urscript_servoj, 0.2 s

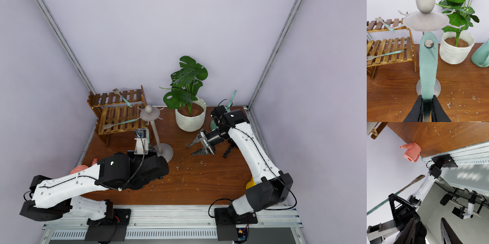R joints 17 87 93 -92 -61 57, 198 -88 318, -23 84 -48, -70 -49 -52, 34. L joints -77 79 92 -78 -61 -62, 204 85 349, 90 0 -44, -1 -100 -2, 11. Camera -108 -62 892, 62 0 -78, -1 -100 -1
servoj([0.2906, 1.5147, 1.6277, -1.6132, -1.0695, 1.0035]) # right
rq_move(161) # right
servoj([-1.3371, 1.3803, 1.5997, -1.3654, -1.0711, -1.0760]) # left
rq_move(223) # left

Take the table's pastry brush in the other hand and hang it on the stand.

rq_move(160) # right
servoj([-1.3366, 1.3803, 1.5997, -1.3654, -1.0727, -1.0760]) # left
rq_move(255) # left
